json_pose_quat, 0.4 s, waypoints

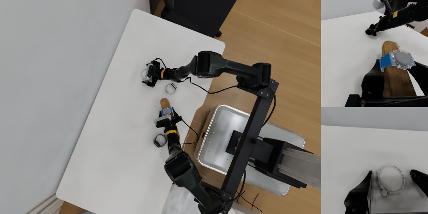R 523 -175 11, 77 12 -63, 15 -99 0, 99. L 324 -9 73, 45 -70 -55, -75 -63 20, 65. Camera 343 37 1107, 2 -5 -100, -92 -38 0
{"right": {"position": [0.523, -0.175, 0.011], "rotation": [0.034, -0.900, -0.070, -0.428], "gripper": 0.099}, "left": {"position": [0.324, -0.009, 0.073], "rotation": [0.277, 0.817, -0.326, 0.388], "gripper": 0.065}}

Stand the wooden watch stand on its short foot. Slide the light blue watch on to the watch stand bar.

{"right": {"position": [0.520, -0.175, 0.007], "rotation": [0.035, -0.904, -0.067, -0.421]}, "left": {"position": [0.318, -0.007, 0.065], "rotation": [0.274, 0.821, -0.328, 0.379], "gripper": 0.024}}
